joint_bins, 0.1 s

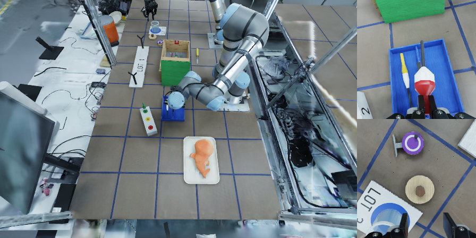R joints 78 -62 75 -106 -90 -136, 704 -390 190, 1 0 -100, 83 56 1, 46. L joints -40 -102 -100 -91 69 -205, 462 563 181, 4 -52 -86, -98 13 -12, 8. Camera 455 1131 1014, -2 -48 -87, -100 -1 3

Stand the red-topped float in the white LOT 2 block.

128 128 128 128 128 128 139 127 130 127 135 130 131 0
